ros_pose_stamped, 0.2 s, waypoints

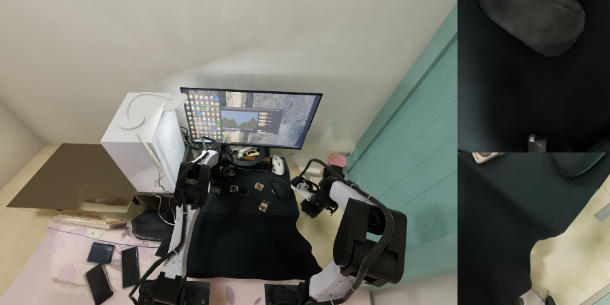R 312 -261 154, 20 16 -97, 63 -77 0, 12. L 504 119 14, 4 2 -100, -93 -37 -4, 21. Camera -41 24 930, 63 3 -78, 3 -100 -1
right_pose: {position: {x: 0.3123, y: -0.2605, z: 0.1541}, orientation: {x: -0.934, y: -0.334, z: -0.122, w: 0.043}}
right_gripper: {position: 0.0120}
left_pose: {position: {x: 0.5041, y: 0.1193, z: 0.0144}, orientation: {x: -0.827, y: 0.561, z: -0.012, w: 0.018}}
left_gripper: {position: 0.0207}

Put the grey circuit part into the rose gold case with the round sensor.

right_pose: {position: {x: 0.3121, y: -0.2601, z: 0.1539}, orientation: {x: -0.934, y: -0.334, z: -0.121, w: 0.041}}
right_gripper: {position: 0.0114}
left_pose: {position: {x: 0.5180, y: 0.1174, z: 0.0569}, orientation: {x: -0.828, y: 0.560, z: -0.011, w: 0.024}}
left_gripper: {position: 0.0068}
